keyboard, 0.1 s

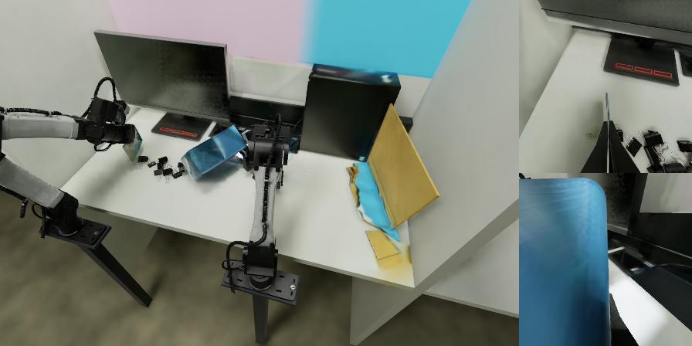R -76 713 772, -70 13 70, 71 2 71, 2. L -486 660 797, 8 69 72, 100 -4 -7, 2. Camera 767, 0 74 67, 100 0 0

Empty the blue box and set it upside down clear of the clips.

R> x2 L> s1 x2
